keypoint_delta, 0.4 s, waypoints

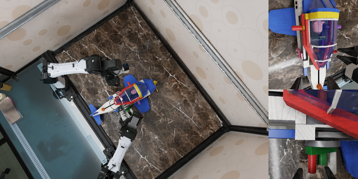R -49 1249 26, -18 87 46, 87 -8 48, 29. L -103 1105 211, 34 89 -29, 40 -42 -82, 34. Camera 1346, 0 99 15, 100 0 0

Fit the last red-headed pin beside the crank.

R537448450485502491517498510 L500500500498502504502498496
